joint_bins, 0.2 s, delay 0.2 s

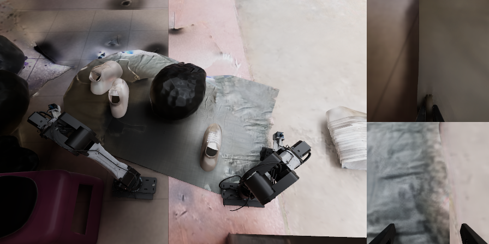R joints -52 69 26 -27 -21 -42, 186 -390 65, 48 -3 -88, -11 -99 -3, 75. L joints 65 117 74 -15 26 32, 272 650 71, 60 24 -76, 41 -91 3, 9. Camera -180 33 978, 49 1 -87, 7 -100 2

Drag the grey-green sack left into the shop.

128 132 125 135 128 128 203 128 128 128 128 128 128 0
